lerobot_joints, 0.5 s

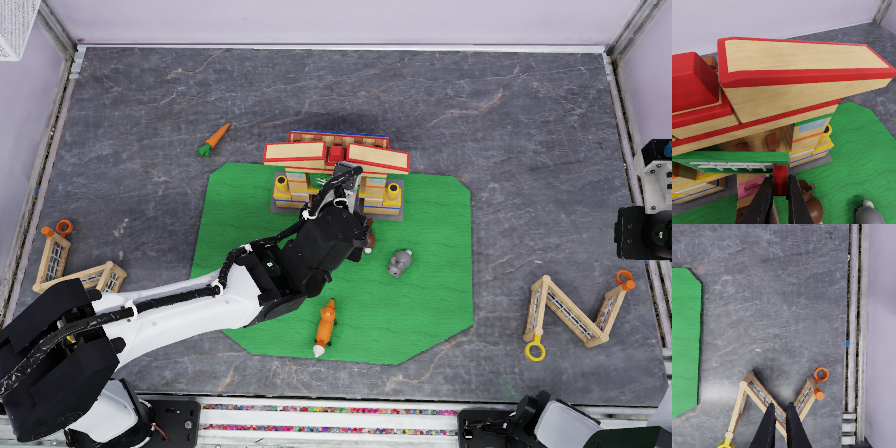R joints -28 75 73 -67 -11 -27, 268 -410 197, 41 0 -91, 1 -100 0, 9. L joints -55 98 56 8 -29 -19, 332 -28 129, 81 -31 -50, -36 -93 1, 11. Camera -1 -28 863, 38 3 -93, 3 -100 -2
{"right_j1.pos": -28.3, "right_j2.pos": 75.0, "right_j3.pos": 73.3, "right_j4.pos": -66.9, "right_j5.pos": -10.8, "right_j6.pos": -27.3, "right_grip.pos": 10, "left_j1.pos": -55.3, "left_j2.pos": 98.0, "left_j3.pos": 55.8, "left_j4.pos": 8.1, "left_j5.pos": -29.2, "left_j6.pos": -18.5, "left_grip.pos": 12}

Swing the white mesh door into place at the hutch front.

{"right_j1.pos": -28.3, "right_j2.pos": 75.0, "right_j3.pos": 73.3, "right_j4.pos": -66.9, "right_j5.pos": -10.8, "right_j6.pos": -27.3, "right_grip.pos": 10, "left_j1.pos": -51.0, "left_j2.pos": 92.1, "left_j3.pos": 48.4, "left_j4.pos": 12.8, "left_j5.pos": -15.2, "left_j6.pos": -8.7, "left_grip.pos": 10}
